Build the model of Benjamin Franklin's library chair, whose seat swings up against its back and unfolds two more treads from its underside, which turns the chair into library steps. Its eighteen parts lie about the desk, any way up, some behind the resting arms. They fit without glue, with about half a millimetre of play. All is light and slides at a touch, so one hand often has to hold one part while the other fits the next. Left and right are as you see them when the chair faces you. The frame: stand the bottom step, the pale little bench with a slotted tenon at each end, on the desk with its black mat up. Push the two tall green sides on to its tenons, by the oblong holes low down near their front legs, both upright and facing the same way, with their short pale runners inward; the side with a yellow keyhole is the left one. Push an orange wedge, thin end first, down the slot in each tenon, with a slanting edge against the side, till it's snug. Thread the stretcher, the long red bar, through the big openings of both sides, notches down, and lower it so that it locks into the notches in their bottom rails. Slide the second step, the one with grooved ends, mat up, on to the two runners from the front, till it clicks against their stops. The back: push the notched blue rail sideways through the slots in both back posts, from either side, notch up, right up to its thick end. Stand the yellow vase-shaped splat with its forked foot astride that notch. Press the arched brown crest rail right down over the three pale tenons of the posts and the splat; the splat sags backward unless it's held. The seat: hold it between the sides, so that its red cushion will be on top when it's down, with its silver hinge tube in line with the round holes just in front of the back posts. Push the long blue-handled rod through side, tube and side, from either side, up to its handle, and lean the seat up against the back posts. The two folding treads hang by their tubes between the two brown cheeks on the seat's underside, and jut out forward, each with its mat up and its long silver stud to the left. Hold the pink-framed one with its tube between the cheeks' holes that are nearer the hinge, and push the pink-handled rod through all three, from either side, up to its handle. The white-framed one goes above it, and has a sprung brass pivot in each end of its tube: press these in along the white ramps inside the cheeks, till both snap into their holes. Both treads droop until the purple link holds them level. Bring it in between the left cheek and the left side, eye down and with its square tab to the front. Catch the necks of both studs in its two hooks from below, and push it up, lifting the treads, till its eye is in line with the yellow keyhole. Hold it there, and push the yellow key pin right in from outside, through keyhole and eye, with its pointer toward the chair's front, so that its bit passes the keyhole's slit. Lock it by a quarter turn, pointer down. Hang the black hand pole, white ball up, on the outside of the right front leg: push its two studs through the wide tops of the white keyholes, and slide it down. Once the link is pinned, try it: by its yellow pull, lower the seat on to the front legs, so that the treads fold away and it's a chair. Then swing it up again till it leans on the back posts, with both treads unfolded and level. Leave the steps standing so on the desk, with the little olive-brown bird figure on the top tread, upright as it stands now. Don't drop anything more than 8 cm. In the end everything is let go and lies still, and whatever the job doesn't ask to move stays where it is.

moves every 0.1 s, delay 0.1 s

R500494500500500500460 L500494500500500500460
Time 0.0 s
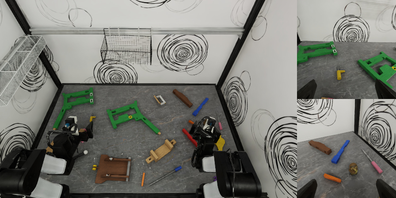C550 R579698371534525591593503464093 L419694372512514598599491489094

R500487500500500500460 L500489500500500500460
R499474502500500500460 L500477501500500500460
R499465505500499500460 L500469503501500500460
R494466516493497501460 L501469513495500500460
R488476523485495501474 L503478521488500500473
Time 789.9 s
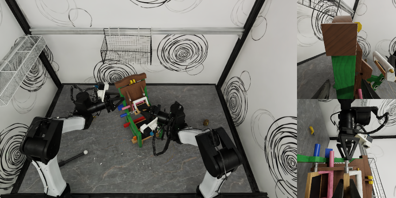C550 R493672376408498538502400499008 L471671397589500546544469415050

L500502500
hold
hold
L500500500500500500470
L500500500500500500470
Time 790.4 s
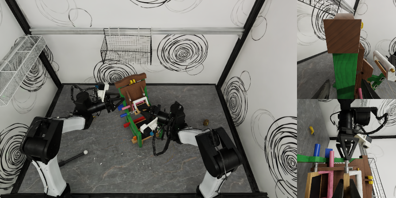C550 R493672376408498538502400499008 L471671397589500546544468416044

L500500500500500500483
L500500499500500500495
L500500499500500500495
L500500499500500500495
L500500499500500500505
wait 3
R499501501
R499501502
R499502504
R499504505
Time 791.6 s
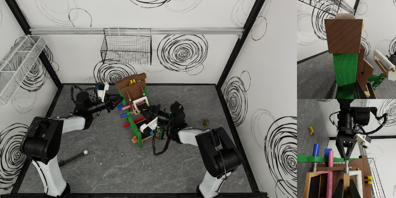C550 R493671376408497538502400499008 L470671397589500546544468416026

R499506505
R499510505
R498512505
R498515506
R498516507497500498493
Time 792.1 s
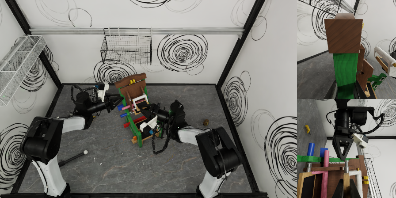C550 R493669377408495538503400496008 L470671397589500546544468416026

R498516507497500498493
R498516507497500498493
R498517507497500498493
R498518507497500498493
R498518507497500498493
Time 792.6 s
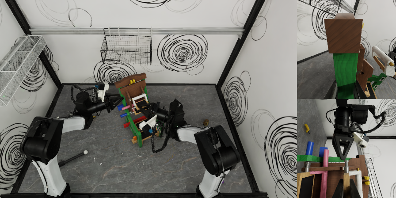C550 R492669378408495538503400496008 L470671397589500546544468416026

R498517506497500498493
R498516506
R497516506
R497516507
R497517507
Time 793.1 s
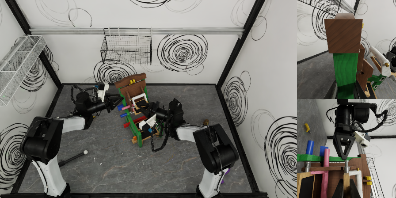C550 R491670380408496538503400497008 L470671397589500546544468416026

R497517507
R498517505
R498516504
R499516503
R499515502
